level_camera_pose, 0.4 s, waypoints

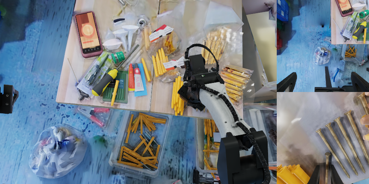R 191 961 286, 3 99 11, 77 5 -64, 18. L -364 679 219, 5 89 44, 99 0 -11, 94. Camera 975, 0 95 31, 100 0 0
R548740321503599511577505436018 L409670305505589544599500489094

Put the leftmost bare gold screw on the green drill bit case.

R548740322503599512577505436014
